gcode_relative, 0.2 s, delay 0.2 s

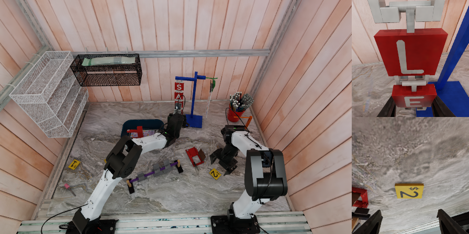R 238 -276 58, -16 20 -97, -77 -64 0, 75. L 553 -87 117, 95 -17 -25, -17 -98 1, 46. Camera -114 -51 893, 64 -2 -77, -3 -100 0

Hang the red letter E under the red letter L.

T1 G91 G1 X0.0 Y0.0 Z0.0 A0.0 B0.0 C0.0 S75.9
T2 G91 G1 X2.2 Y-0.2 Z-0.3 A0.0 B0.0 C0.0 S39.6
